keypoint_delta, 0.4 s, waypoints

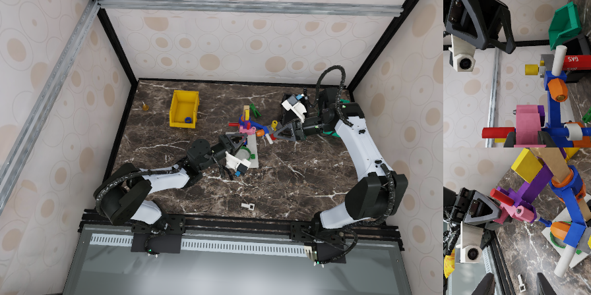R 192 709 428, -87 48 5, 40 65 64, 36. L 77 742 429, 85 0 53, -2 100 2, 21. Camera 978, 0 89 47, 100 0 0

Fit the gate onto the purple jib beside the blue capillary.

R500500500498497497502503503 L500499501499535501501467499
